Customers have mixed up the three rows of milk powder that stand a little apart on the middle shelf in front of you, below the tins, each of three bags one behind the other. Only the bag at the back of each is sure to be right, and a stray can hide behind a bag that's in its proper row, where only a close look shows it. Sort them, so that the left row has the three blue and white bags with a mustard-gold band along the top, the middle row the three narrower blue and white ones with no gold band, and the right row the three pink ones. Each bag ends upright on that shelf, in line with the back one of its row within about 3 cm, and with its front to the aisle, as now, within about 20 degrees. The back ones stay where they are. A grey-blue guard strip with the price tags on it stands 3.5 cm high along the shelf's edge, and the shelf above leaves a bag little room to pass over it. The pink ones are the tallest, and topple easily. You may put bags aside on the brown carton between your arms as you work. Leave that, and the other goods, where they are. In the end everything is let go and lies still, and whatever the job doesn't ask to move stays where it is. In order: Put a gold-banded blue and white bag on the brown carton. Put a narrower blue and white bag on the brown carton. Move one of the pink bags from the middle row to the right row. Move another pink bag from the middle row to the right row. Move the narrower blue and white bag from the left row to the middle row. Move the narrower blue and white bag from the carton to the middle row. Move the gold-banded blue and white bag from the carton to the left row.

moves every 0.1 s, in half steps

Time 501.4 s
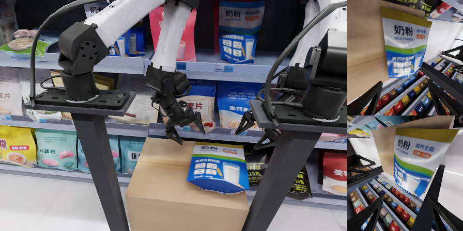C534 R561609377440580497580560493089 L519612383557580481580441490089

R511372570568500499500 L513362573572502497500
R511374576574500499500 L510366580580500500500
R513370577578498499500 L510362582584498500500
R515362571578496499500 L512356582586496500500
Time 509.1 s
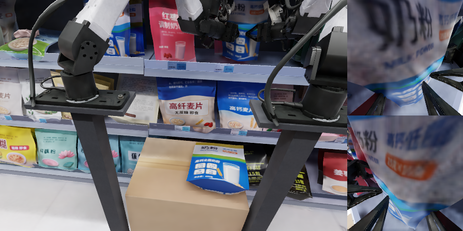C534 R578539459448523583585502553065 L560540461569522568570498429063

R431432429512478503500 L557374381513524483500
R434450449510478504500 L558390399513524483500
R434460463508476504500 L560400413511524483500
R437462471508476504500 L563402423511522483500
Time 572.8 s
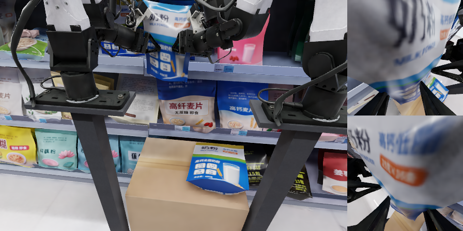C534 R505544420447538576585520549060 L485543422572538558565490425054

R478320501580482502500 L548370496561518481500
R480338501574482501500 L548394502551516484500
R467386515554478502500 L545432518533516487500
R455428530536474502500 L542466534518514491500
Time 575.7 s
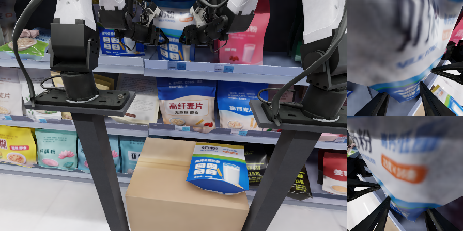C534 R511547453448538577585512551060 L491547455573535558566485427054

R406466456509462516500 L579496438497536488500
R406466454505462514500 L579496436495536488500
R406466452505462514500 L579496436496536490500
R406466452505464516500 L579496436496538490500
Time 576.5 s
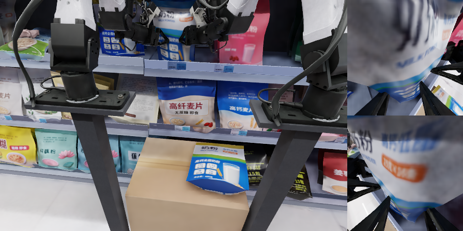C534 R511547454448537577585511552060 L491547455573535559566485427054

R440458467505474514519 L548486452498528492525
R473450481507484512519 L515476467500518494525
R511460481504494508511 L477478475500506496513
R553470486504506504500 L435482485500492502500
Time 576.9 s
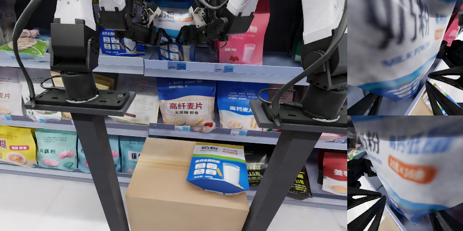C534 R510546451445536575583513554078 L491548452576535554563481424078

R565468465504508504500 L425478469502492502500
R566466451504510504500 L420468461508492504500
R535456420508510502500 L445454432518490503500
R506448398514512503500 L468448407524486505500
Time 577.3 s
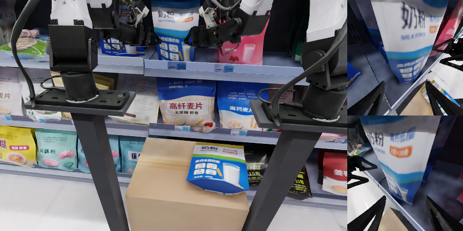C534 R517544441447535577584514552078 L482545443573534559566482427078

R507450378520520501500 L491452380526478503500
R518460367520526501500 L502462372524468501500
R582506398494526500500 L536498410494472500500
R631544434468522501500 L560532457466476501500
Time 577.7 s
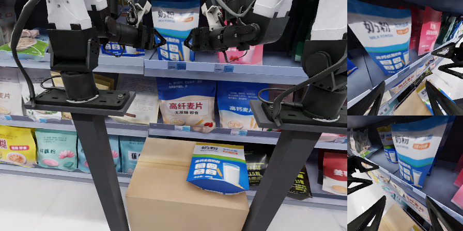C534 R520543420451534580587512548078 L488542422571531563569488429078

R654560457454516504500 L567558485452476506500
R640558454454504510500 L566570489450478510500
R608564449455492516500 L566576491452478510500
R588578446453486518500 L565590483448478510500
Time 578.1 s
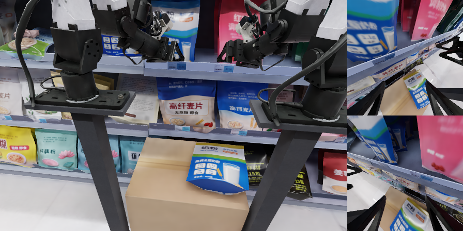C534 R547557414459557571591528531078 L503557414567554550571471436078

R565594437453482516500 L563604473446480510500
R553604438455482516500 L559612467446480508500
R546602446461484514500 L556620461446482506500
R546606446461486514500 L558624453442486507500
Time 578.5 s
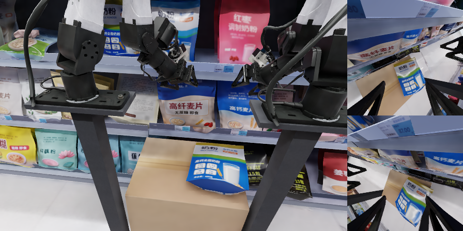C534 R559579402451574546587546518078 L514578404562573530575457449078

R540608442454488510500 L550618452438488507500
R533608440450488506500 L542614448434488505500
R518598443448488504500 L524602445430490503500
R508592444444490502500 L511596441426492503500
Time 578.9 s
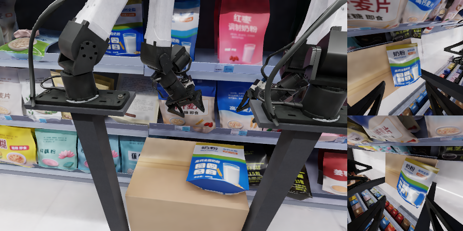C534 R562597390444581516582557502078 L519599394556583502580447470078

R504584446446492498500 L505582442430494501500
R504580448446494498500 L508574446434496497500
R502562456456496496500 L504556460448496496500
R501548466466496495500 L503540472460496496500
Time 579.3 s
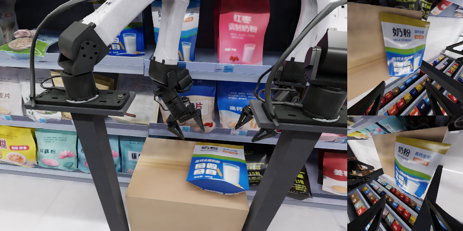C534 R561610382442581490581557487078 L519612384554580474581443490078

R503526480482498495500 L506516490478496497500
R504512490490498496500 L504502502488496497500
R504502492494498496500 L500496510496496498500
R504500494 L498498510
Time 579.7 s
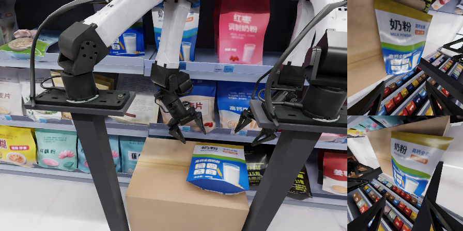C534 R562613381442581486582556484078 L520613382555577468580440494078

R502500490 L495500512
R502500490 L495502512
R502500492 L497500512
R502500494 L498500506
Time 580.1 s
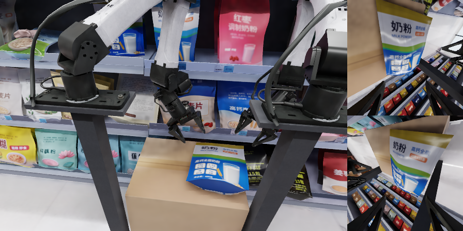C534 R562613380443581485582555484078 L520613383555577469580440495078

hold
hold
hold
hold
R495516484502508504509 L506522500504506500509
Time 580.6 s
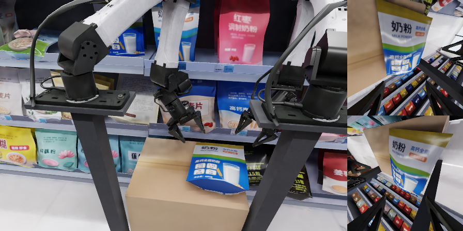C534 R562613380444581484583554484080 L520613383555577469580440495080

R491532468502514506509 L514542497510512498509
R493564466506520506505 L514574491512518499505
R497582472508524506500 L511594485512522501500
R495590468506524506500 L509602480510526504500
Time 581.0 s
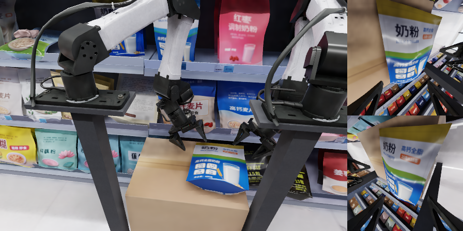C534 R562625375443582492582554481087 L522626383554578468580441490086

R492590462502524506500 L507602476508526504500
R485570481502516504500 L521574479506520498500
R476552497500510504500 L533548479504514492500
R473532513502506502500 L537526480500510492500
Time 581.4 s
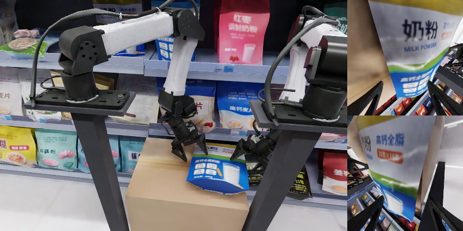C534 R560638371443582496580554475087 L524638381551579466579441482086

R471524517500504502500 L537514482498506492500
R481512513498506504500 L527506483498504494500
R491504512500508504500 L515504483498504496500
R497500512502506504500 L507502484
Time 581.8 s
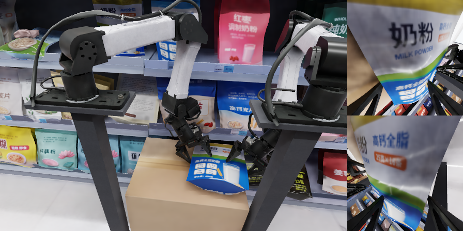C534 R557641371443582495580554474087 L528639381553578465577439482086

R496500510504504504500 L505502486
R496500510 L505502486
R496500510 L505502486
R498500508 L503502488
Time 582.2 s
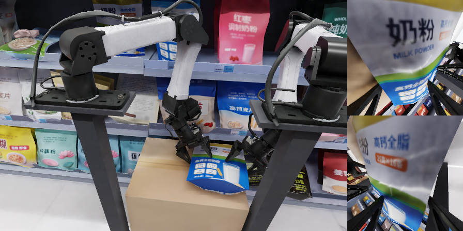C534 R557641372443582496579555473087 L528639379552577464577439481086

R498500506 L504500494
R500500504
hold
hold
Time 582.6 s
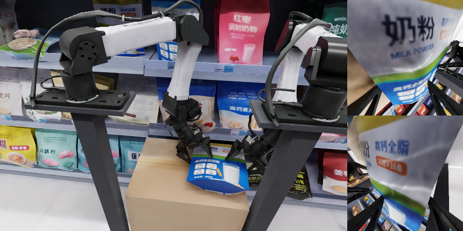C534 R557641373442582497579555474087 L528639379553577464576438481086

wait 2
R494498500500500500495 L512498499502502496495
R488498501500498502495 L524494501502504494495
R484498499500498504490 L532492501504504492490
R480498497500496504490 L538488500504506490490
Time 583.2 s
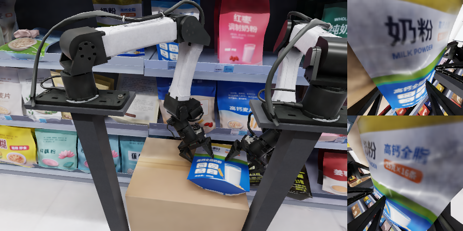C534 R556641373441581498579556475077 L530639379554577465575438479077

R486500497500498504490 L528490499502504492490
R488500497498498502490 L526488497500504492490
R490498496498498502490 L528482499498504490490
R492500496498498502490 L532478499497506488490
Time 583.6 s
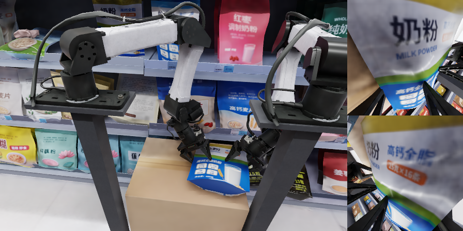C534 R555641374441581499578557475068 L530641379552578466577440479066

R492500496498498502490 L532478501499506486490
R492500496498498502490 L534476501499506486490
R492500496498498502490 L534476501497506486490
R492500496498498502490 L534474499497506486491
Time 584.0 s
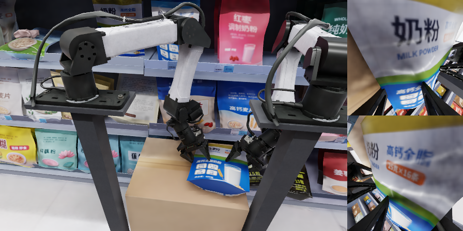C534 R555641374441581499578557475064 L529641379552578466577440479060

R492500496500498502490 L536474500499506486495
R492500496498498502495 L536476500499508486493
R492500496498498502490 L536476500499508486495
R492500496498498502495 L538476500499508486505
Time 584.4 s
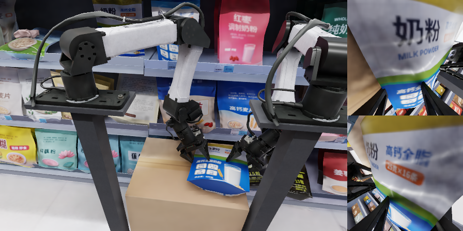C534 R555641374441581499578557475062 L529641379552578465577439480059

R484476497498498506495 L552446500501510482500
R478452497496500510495 L566416499501512476500
R480420499504494508505 L568384507511506473500
R485396515516488503500 L573356525525500471500
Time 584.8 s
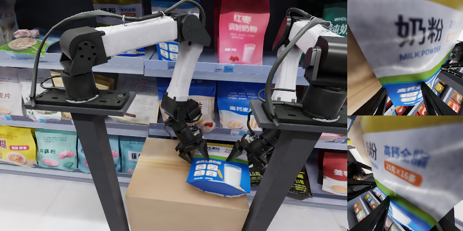C534 R554635371441581497579557475061 L528637376553577465576438480059

R488366541534484503500 L578322553541492470500
R486348555544480504500 L577302569551486470500
R483338565552480506500 L578290581557486469500
R481338571556480508500 L578290587563488469500
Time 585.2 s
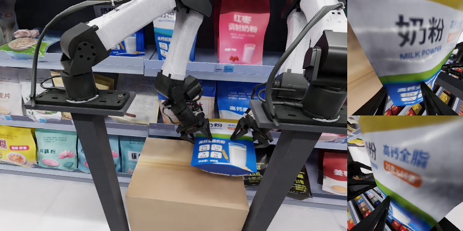C534 R556613379445583511583556494061 L529615383558580488575441471058

R469342575558480509500 L564290597567490471500
R459342576559478511500 L551290604569488471500
R433348577558480509500 L518300601567494471500
R413354576558480507500 L492306598567498471500
